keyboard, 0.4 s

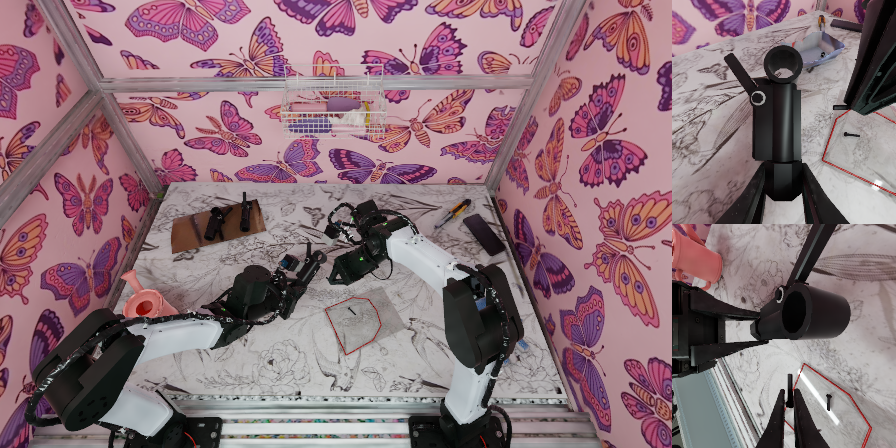R -9 763 433, -62 78 -3, 61 51 61, 7. L -100 793 431, 56 53 63, 75 -2 -66, 30. Camera 884, 0 78 62, 100 1 0

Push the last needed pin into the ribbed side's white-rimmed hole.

R> x7 L> x30
